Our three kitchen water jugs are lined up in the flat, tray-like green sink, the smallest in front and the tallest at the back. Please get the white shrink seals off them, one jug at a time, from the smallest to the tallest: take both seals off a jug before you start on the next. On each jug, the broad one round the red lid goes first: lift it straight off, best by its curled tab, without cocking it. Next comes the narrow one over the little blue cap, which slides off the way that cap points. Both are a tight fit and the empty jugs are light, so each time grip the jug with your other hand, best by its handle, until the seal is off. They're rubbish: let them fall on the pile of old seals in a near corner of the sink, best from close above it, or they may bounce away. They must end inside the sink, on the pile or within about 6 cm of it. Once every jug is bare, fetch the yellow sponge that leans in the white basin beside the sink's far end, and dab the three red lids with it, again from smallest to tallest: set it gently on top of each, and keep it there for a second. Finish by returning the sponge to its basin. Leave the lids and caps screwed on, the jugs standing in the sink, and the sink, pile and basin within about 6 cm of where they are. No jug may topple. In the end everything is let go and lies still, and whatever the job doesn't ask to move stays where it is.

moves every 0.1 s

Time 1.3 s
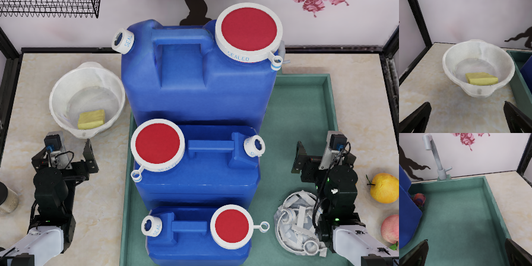C566 R575742352498532595599511499095 L419740353493532595600500507094

R498498497499497499461 L505496497499503501460
R496496495499495499461 L510492493497505502460
R492492490498490497478 L518483487495510505476
R490485486499486497500 L525474483494514507500
R489483482498483496500 L531472480493518508500
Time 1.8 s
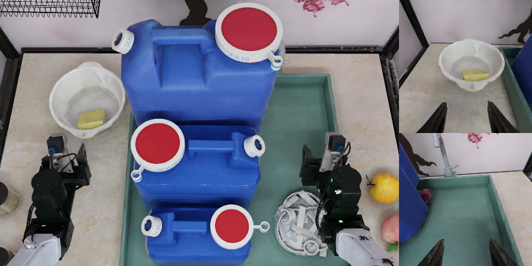C566 R573740350492534594599510505056 L422737349497535594600503502053

R486486480497481495500 L533474478490519508500
R487493483496484496500 L527485482490516507500
R485494483496483496500 L527487479489516507500
R486492483496482496500 L527488475488517508500
R487488485498484496500 L525485476490516507500
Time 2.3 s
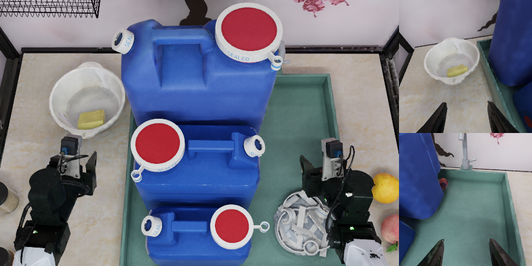C566 R569737343475539589597506524056 L433727341514544589597511480053

R486483485499483496500 L525478475492516507500
R485483483499482496500 L526479472491517507500
R487484482499483497500 L526481472491517507500
R486484480499482497500 L526478469491518507500
R485485478498481497500 L526478467491518508500
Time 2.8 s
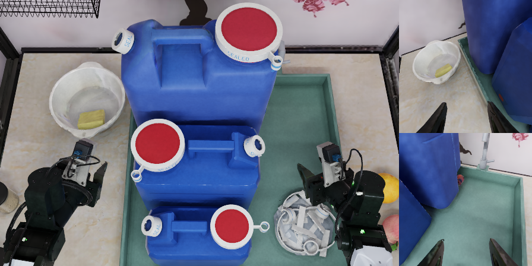C566 R565733337461543582591504541056 L443718332526553580590516460053

R485485479498482497500 L524479467491517507500
R485484478498481497500 L524478465491518507500
R484485475498481497500 L523479464490518507500
R485487476499482498500 L521481466491517507500
R484486474499481498500 L523482465491518507500
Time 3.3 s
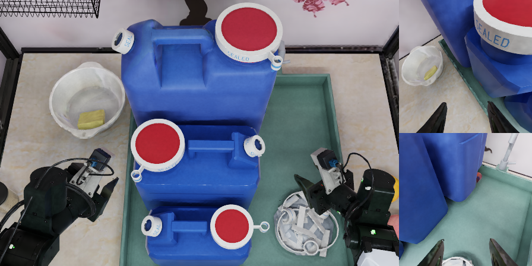C566 R561729331448547571581502558056 L452709321537563568578519440053

R483485472499480498500 L523485464490519508500
R485485476499483498500 L520487468490516507500
R484484473500482499500 L521486467490517507500
R484484469499481499500 L523486466490519508500
R486486474499484499500 L519489472492516507500
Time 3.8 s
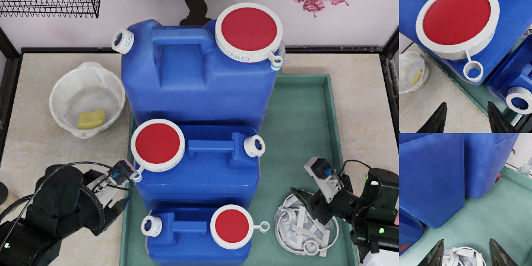C566 R557725323437551559569501573056 L462702310545573552561518423053

R485484471499482499500 L521489472491517507500
R483484467499480500500 L523490470490519508500
R481482463499477500500 L531491471489522509500
R480482461498476500500 L534494472488523510500
R479484460497476501500 L535504476488523511500
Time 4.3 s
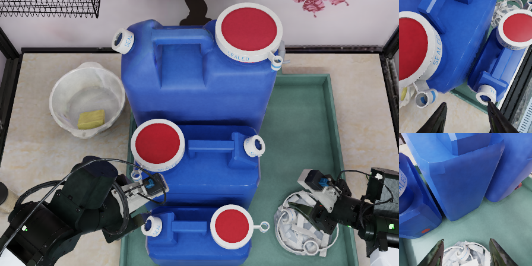C566 R552720314428554544551498586056 L474699302547583531537514408053

R478484458496476501500 L535510480488523512500
R478484459496477502500 L533516484489522511500
R478484462496478503500 L530516488490520510500
R481485467496481503500 L524514490492517507500
R483486472496484504500 L519510491494514505500
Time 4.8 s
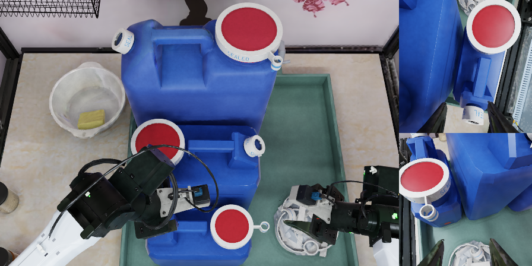C566 R547716305422557525530500595056 L487706299539592511514505401053

R486486476497487504500 L515507491495512504500
R487487479497490504500 L513505492496510503500
R489488482497491504500 L511504493496508502500
R490488484497493504500 L508504493496507502500
R491489486497494504500 L508502494496507501500
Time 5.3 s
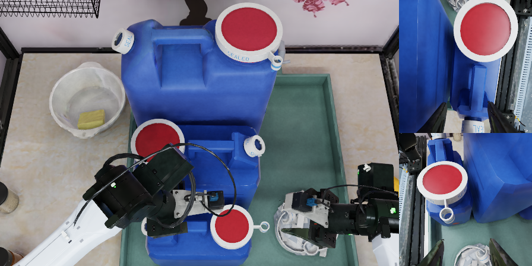C566 R544714301420558515518501598056 L492710298534594503503502400053

R491489486497494504500 L508501494496506501500
R491489487497494504500 L508502493496506501500
R491489488497495504500 L507502493496506501500
R493490489497496505500 L505500493497505501500
R494490490498497505500 L503498494498504500500
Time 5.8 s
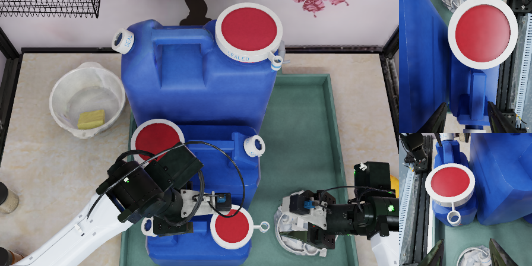C566 R542714299419558510514501599056 L494712298532595499498500400053

R495491491498498505500 L502497493498503499500
R495491492498498504500 L501497494498502499500
R495491492498499504500 L501497494498502499500
R495491492498499505500 L501496494498502499500
R495492493498499504500 L500497494
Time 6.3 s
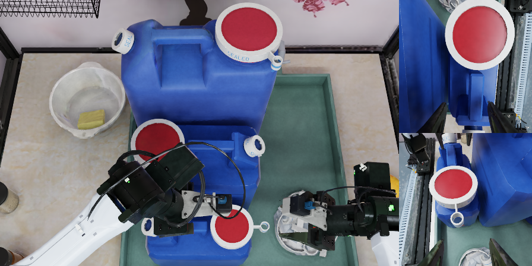C566 R542713298418557509513502599056 L494712297532595498497499400053

R497494495499499503500 L500497496
R498495497 L500498498
R499498498 L500498499
hold
hold
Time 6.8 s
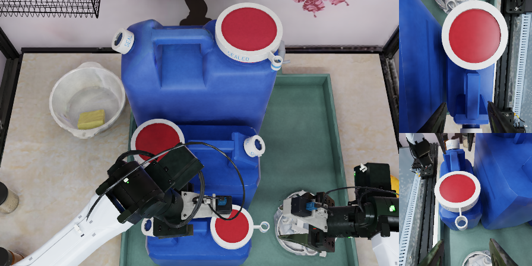C566 R541711297416554508512504599056 L494711296533594497496498400053

hold
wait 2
R489507498 L502511496
R479514496 L505521492
R473520498 L506529492
R476522506499505499500 L506527497
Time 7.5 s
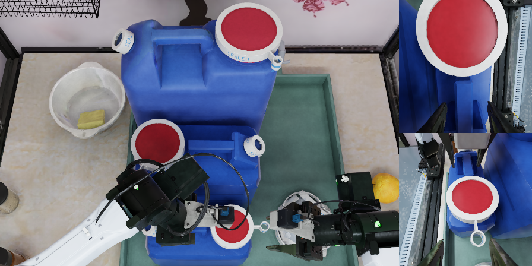C566 R535713292415553503506503600056 L495717293530595494494495400053

R483519515499508498500 L506516504503497497500
R489516519500508498500 L505508506504497497500
R497510518501508498500 L504501506504497497500
R502506515501507497500 L502499504503497498500
R504506511501506497500 L499500503502497499500
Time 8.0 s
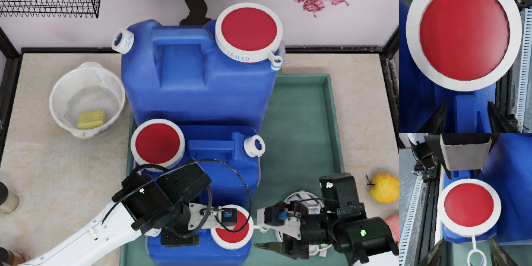C566 R529717294415553505509505600056 L497722293532595494494496400053

R504506509501505497500 L498500502502497499500
R504506509501504497460 L498500502502498499460
R504506508501504497460 L497500502502498500460
R503506508501503497462 L498499502502498500466
R503506506500503498481 L498499503502498500478
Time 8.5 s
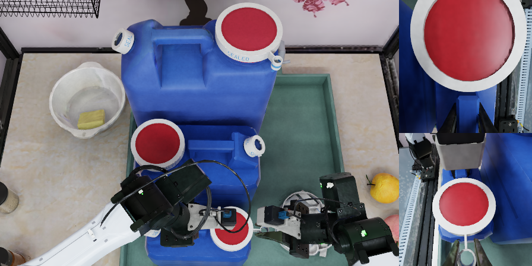C566 R530717295416553506510504599019 L497722293532595495495497400023

R503506506500503498482 L498499503502498500478
R503506506500503498482 L499499503501498500478
R503503505500502498490 L499499502
R503499504500502498490
R503495504500502498490
R503490504500502498490
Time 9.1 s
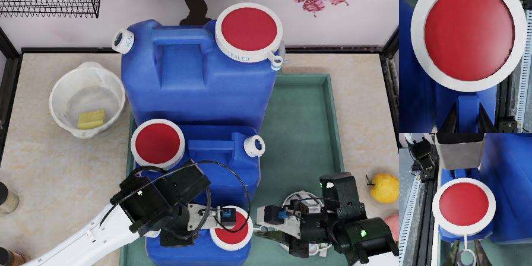C566 R530717295416553507510504599019 L497722293533594496496497400023

R503485504500502498490
R502481503
R501482502
R501482502
R500483501 L499500498
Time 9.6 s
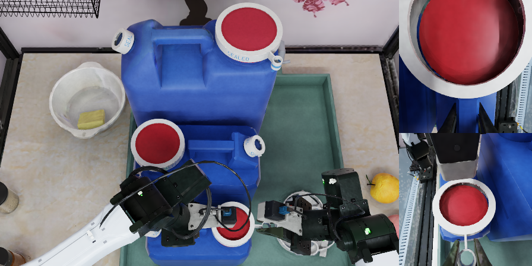C566 R530713296417555508512504599019 L497722294533594497497498400023

R500484500
R500486500
R500485500
R499484500
R499484499
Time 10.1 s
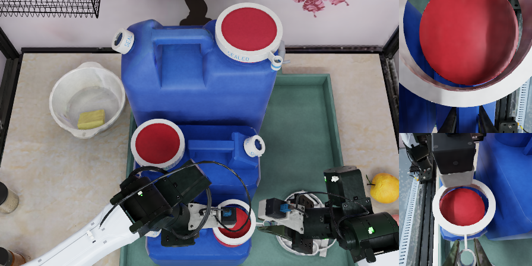C566 R530711296418556509513503599019 L497722294533594497497498400023

R499487499
R499490498
R499492498
R499492498
R499491498
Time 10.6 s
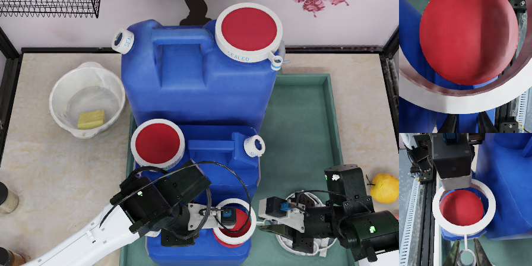C566 R530709296418556509513504599019 L497722294533594497496498400023

R499492498
R499495498
R498497498
R498498498
R498498499
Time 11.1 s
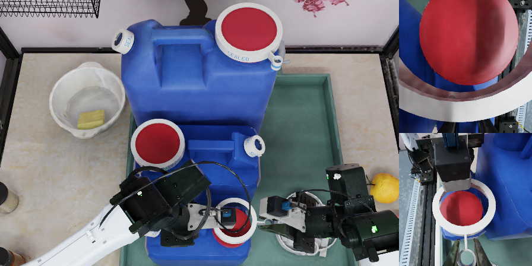C566 R531708296418556509513504599019 L497722294533595497496498400023

R498498499
R499498499
hold
hold
hold
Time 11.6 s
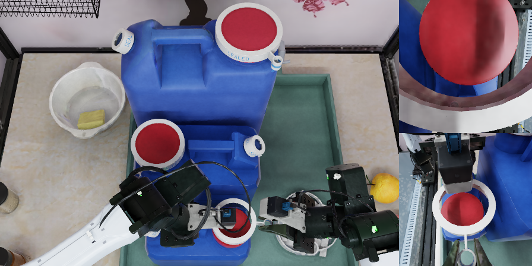C566 R530707296417555508512504599019 L497722294532595497496498400023

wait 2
R508496500501503499490 L500500500500500500536
R517492500502506498490 L500500500500500500536
R528485497503511497490 L501499501500500500528
R535480493505513495490 L503500503
R526485490503509496490 L504500504
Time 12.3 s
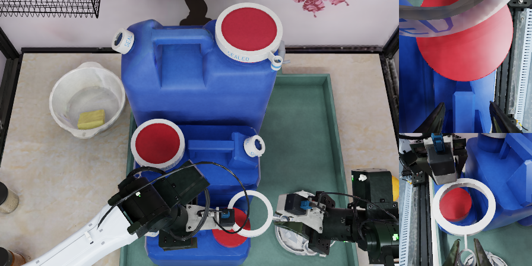C566 R538703297419556519523500597019 L496722293532595496496497400058

R524487488503509495490 L503501503
R524487488503510495490 L502504501
R528490489503515494490 L499489501
R528493490503516492490 L496474501
R521500491501512493490 L496470501
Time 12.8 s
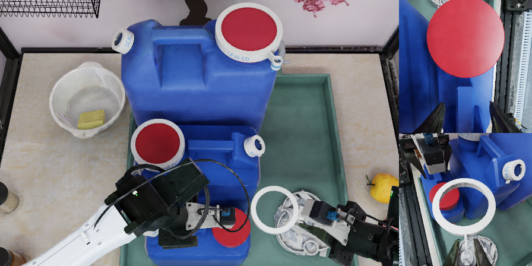C566 R549694294428557540542490590019 L496716293534594498496499400058

R520508494499511492490 L493467501500500500500
R520514497498511491490 L488470499498500501500
R521517499498512491490 L488469499
R524528500496512490490 L486475498497500498500
R527540503494513489490 L485484496497501496500
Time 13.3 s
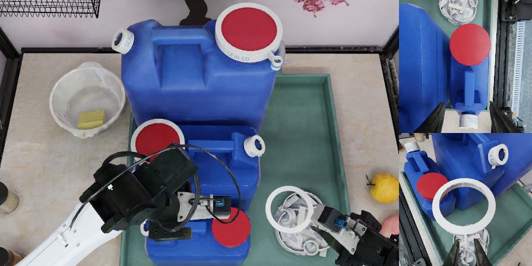C566 R555696293437560550552485584019 L494702295537593501496503400058

R529548506492513489490 L484490495496501494500
R528549507493512488490 L486490494497502491500
R528548509495511488490 L487490493498502490500
R528548510495510488490 L489493493498503489500
R523535509497508490490 L495495495498503491500
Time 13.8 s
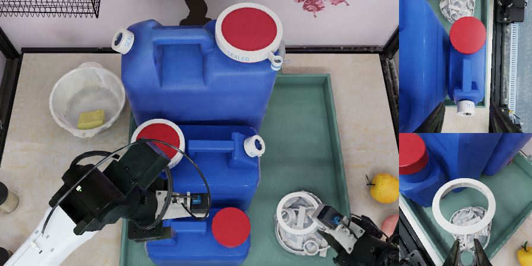C566 R563714295450571550561488578019 L487699294544590499497500400058

R523534509497508490490 L497496497498503490500
R524537508497508490490 L497496498499503490500
R526546507495509489490 L494497498499503489500
R522536506496508491490 L497495498500503490500
R522534506496507491490 L498495498500503489500
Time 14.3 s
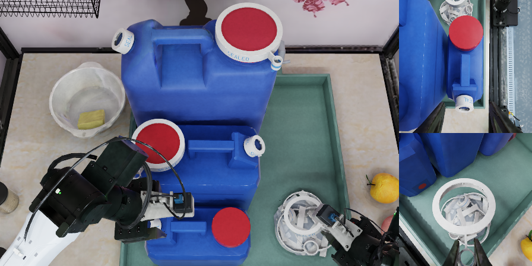C566 R569727297458577549565487575019 L483698293551586497497499400058

R523532506497508491490 L499497499500503489500
R522536505496508491490 L498498499499502490500
R520533504496507492490 L499497500500502490500
R519527504497507493490 L501496499500503491500
R517523504497507494490 L501497500500503492500
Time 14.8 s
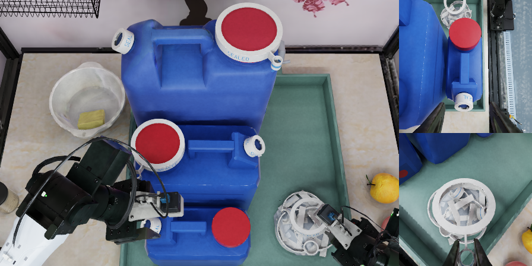C566 R573735298465580549568486572019 L480698293556583497496498400058

R515522502497506494490 L502497500500503493500
R513520501496505495490 L502498500500502493500
R512519500496505495490 L502498499500502494500
R512518500496505496490 L502498499500502494500
R511518499496505496490 L502497500500501494500
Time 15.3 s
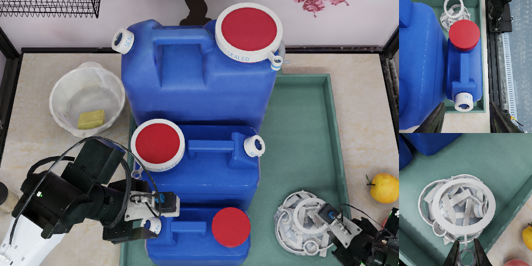C566 R576740299469582548569484570019 L479698293559580496495498400058

R511518499497505496490 L502498500500501494500
R509515499497505497490 L502498500500501494500
R508512499497504497490 L503498499500502495500
R507510499497504497526 L504498500500501496500
R507510498497504497526 L504498500500501496500
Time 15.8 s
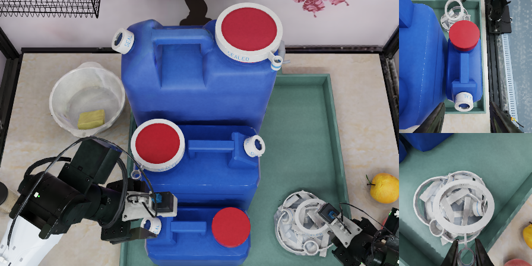C566 R577742299471582548570484570032 L479698293561579496495498400058

R506509498497504498522 L504498500500501496500
R506509497497503498500 L503498500500501497500
R505508497497503498500 L502498500
R503506498498502499500
R502504499
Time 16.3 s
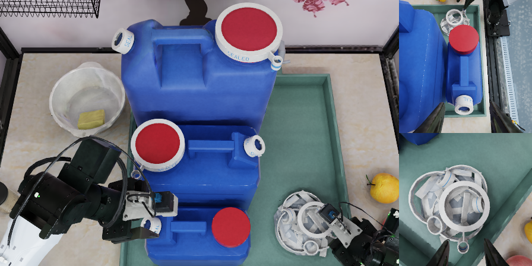C566 R578744299473584547572484568043 L480697293563578495494498400058

hold
hold
hold
hold
R493493500500497501509 L497502498500500498514
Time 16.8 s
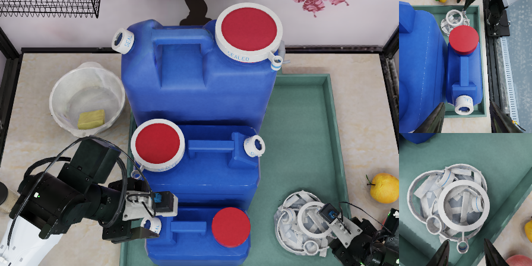C566 R579744299474584547572484568045 L480697293563577495494499400061

R485486500499495502509 L494502497500500497514
R476475499499492503505 L492503496500500495508
R470465499499490503500 L492501496500501493500
R473467498498492503500 L494502496500501493500
R472468496497492504500 L495502498500501492500
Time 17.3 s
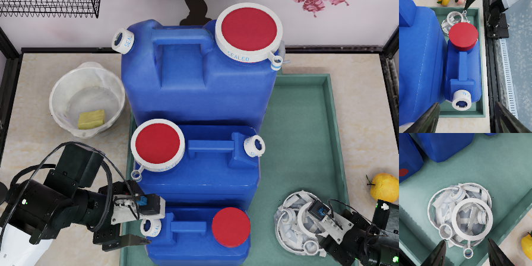C566 R570735300466583544563485576051 L476699292568573496496498400071

R471470494495492504500 L496502499501502492500
R469467493496491504500 L495502500501502491500
R468465493496491504500 L496503500501502491500
R468465492496491504500 L496503500501502491500
R469466492496491504500 L497503501501502491500
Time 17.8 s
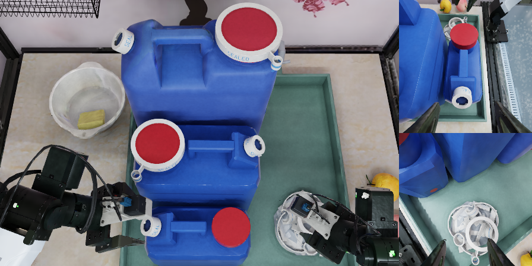C566 R558724299457583536553490584051 L473701292574567497497499400071

R469466491496491503500 L497503501501502490500
R469466491496491503500 L497504501501502490500
R468466491497491503500 L496504501501502490500
R468468491497492503500 L497503501501502490500
R467469491497492503500 L497503501501503490500
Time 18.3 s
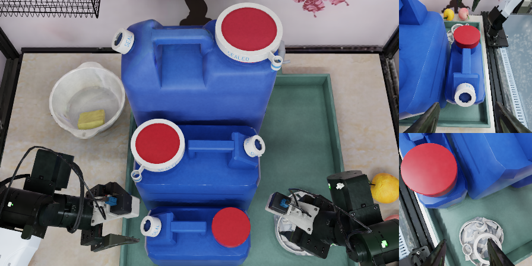C566 R543711298448582525538496592051 L470704294581559498498499400071

R467470492497492503500 L498504500501503490500
R465471493498491503500 L498505499501502489500
R463475493498491503500 L498507498500502489500
R462477494498491503500 L498506498501502489500
R460484496498491503500 L499505498501502489500
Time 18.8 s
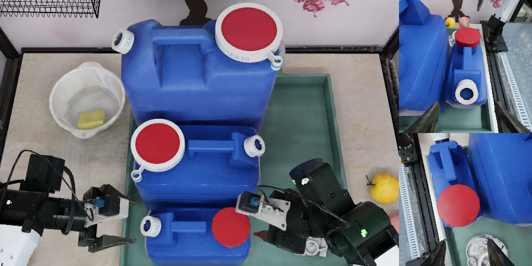C566 R528703296443581513524501597051 L468708294587549498498500400071

R458488498499491503500 L500505498501502489500
R457492499500491503500 L500505498500502489500
R455496502501491503500 L500506498500502489500
R455499504502491504500 L500506498500502490500
R457501504503492504500 L501507499499501490500
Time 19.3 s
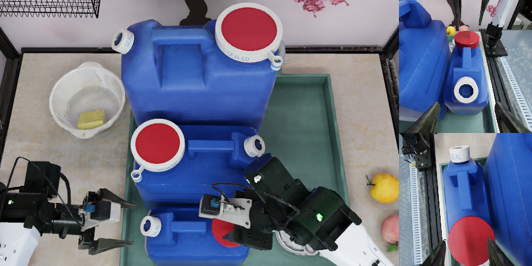C566 R512706295443582501511506599051 L467712294592539498497502400071

R467498504503494504500 L502504499499501492500
R472497504504495505500 L502503499498501493500
R475496504504496505500 L502502499498501494500
R476498503503496504500 L501503499497501495500
R478500502503496503500 L501503499497500495500
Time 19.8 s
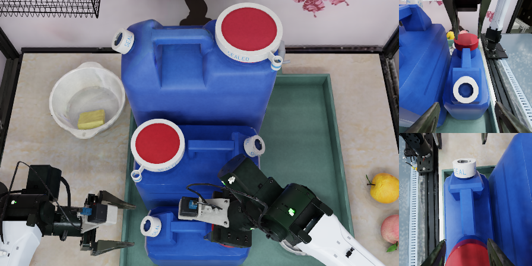C566 R503709295442581498505506600051 L467713294594534498496504400071

R481499502502496503500 L501503499497500496500
R483497501503497503500 L501502499496500496500
R485497500502497503500 L501501499496500496500
R485497500502497503500 L501501499496500496500
R486498500502497503500 L501502498496500497500
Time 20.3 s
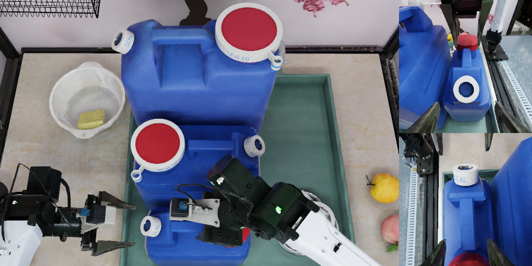C566 R499711296442581497503506600051 L467714294595531498497505400071

R486498500502497503500 L501502498496501497500
R488497500502497503500 L501502499496501497500
R491496499502498502500 L501501499495500498500
R493496499501498502500 L501500498495500498500
R494496499501498502500 L501500498495500498500
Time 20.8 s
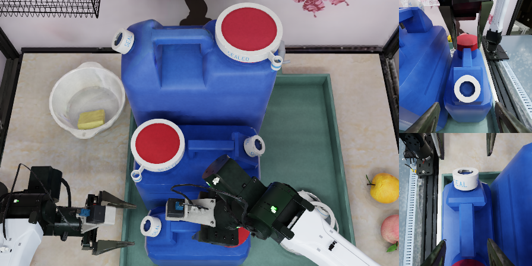C566 R497712296441581497502505600051 L467715294595530498496506400071

R494495499501498502500 L501500497495500498500
R494495499501498502500 L501500497495500499500
R494495499501498502500 L500501498496500499500
R495495499501498502500 L500500498497500500500
R496495500
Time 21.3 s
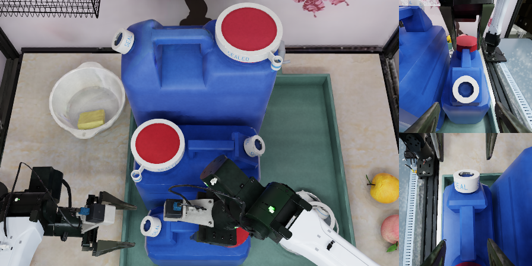C566 R496712296441581497501505600051 L467715294596528497496503400071

R498496500
R499498499
hold
hold
hold
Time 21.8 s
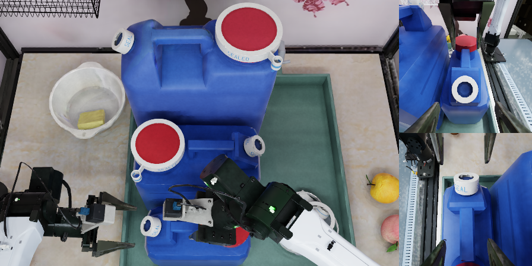C566 R496711296440580497500504600051 L467715293596528497496502400071

R495509500 L510502502
R491518500 L521504503
R489526501 L527506503
R490532500 L528505508
R493527502 L522504515501496500500
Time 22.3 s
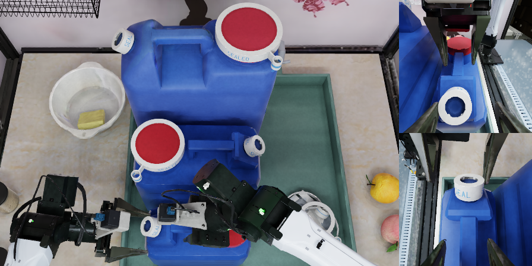C566 R493716296439579495498504600051 L474717290596528493493500400071

R495520503 L517504517501495501500
R498511503500503500500 L508500516503495501500
R501507502500503499500 L502497514504496501500
R502507501500503498460 L500497510505497501460
R504507501499503498460 L500498508505497501460
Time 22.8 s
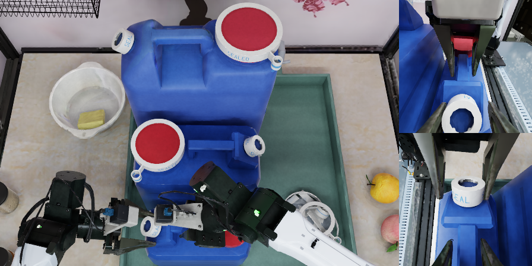C566 R491718296438579496497503600035 L478718292596527494495498400054

R504507501499503498465 L500498507505498501460
R504508503500503498478 L501498506504498501460
R504508503500503498478 L501498506504498501461
R504507503500503498478 L501498506505498501461
R504507502500503498490 L499496505505499501490
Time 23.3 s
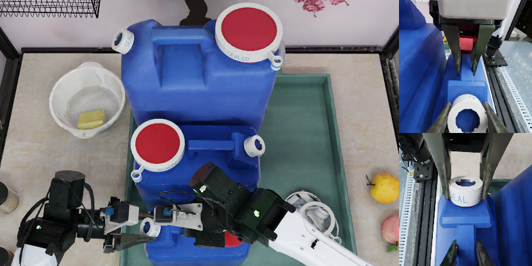C566 R490718296438578496498504600023 L477718293596528496497498400040

R504507501500502497490 L497494504504499500490
R505507500500501497490 L494490503503500500490
R505507500499501497490 L491486502
R505507500499501497490 L489482502
R506507498499500496490 L488481501503501499490
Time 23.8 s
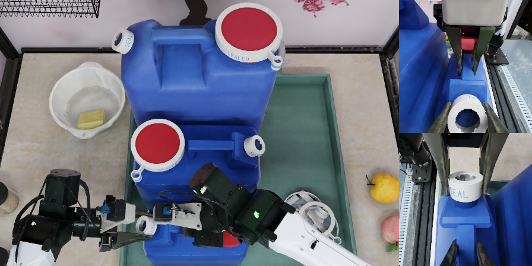C566 R490718296437577497500503600023 L475716294595530498498499400040

R507507498499500496490 L491483500503501498490
R507506497499499496490 L493486498502502498490
R506506497499499496490 L495490495499503498490
R505506497499499497490 L495489495499503498490
R505505497499499497490 L496490495499502498490
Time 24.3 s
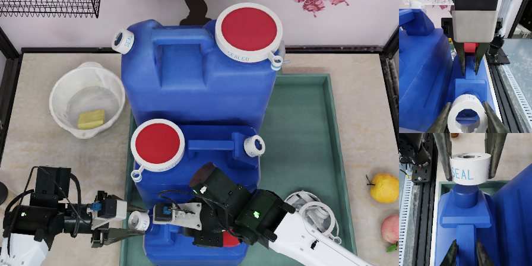C566 R490718296437577498500503600023 L472712295595531499498503400040

R505505497499499497490 L496490495499502497490
R505505497499499497490 L495489495498502497490
R505505498499499497490 L495488496498502497490
R505505498499499497490 L497490496498502497490
R505505497499499497490 L499492495499502497490
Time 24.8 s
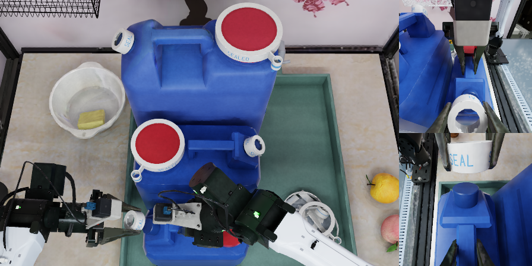C566 R490718296437577498500503600023 L470711295595531499498503400040

R505505498499499497490 L500493495498501497490
R505505498499499497490 L500493497498501498490
R505505498499499497490 L501493497498501498490
R505505497499499497490 L501493498
R505505497499499497490 L500495498
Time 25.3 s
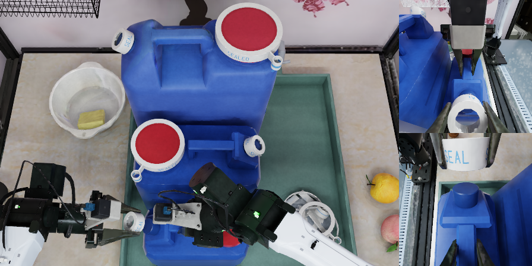C566 R490718296437577498500503600023 L470710294595530498497502400040

R505505498499499497490 L500497499
R505505498499499497490
R505505497499499497490
R505505497499499497490
R505505498499499497490
